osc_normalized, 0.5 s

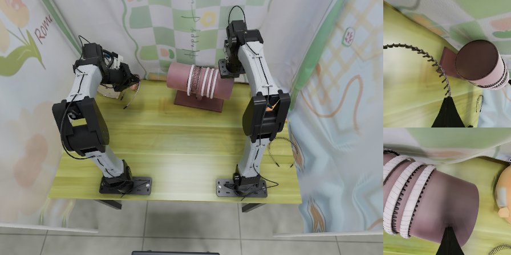R 405 -169 210, 27 3 -96, 16 -99 1, 0. L 390 203 190, 45 -60 -66, 17 -67 73, 1. Camera -185 -21 885, 46 0 -89, 2 -100 2

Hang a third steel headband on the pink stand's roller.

[0.000, 0.000, 0.000, 0.000, 0.000, 0.000, 1.00, 0.150, -0.328, 0.129, -0.238, -0.289, -0.389, 1.00]
